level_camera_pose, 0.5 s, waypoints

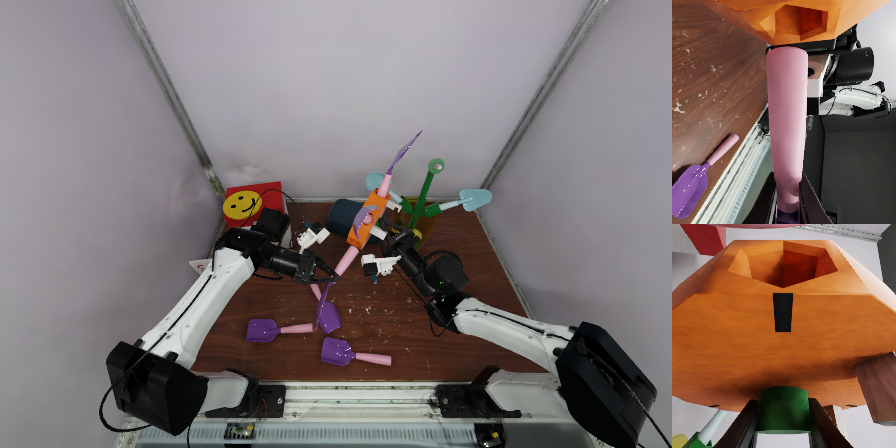R 118 487 397, -55 -22 80, 5 -97 -23, 32. L -12 515 266, 92 35 -16, 28 -90 -34, 17. Camera 800, -1 77 64, 100 1 0
R529622349445478580505403477032 L497629317592535484528410466017

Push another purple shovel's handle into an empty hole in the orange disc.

R529622349445478580505403477000 L499627320592535484527411464000
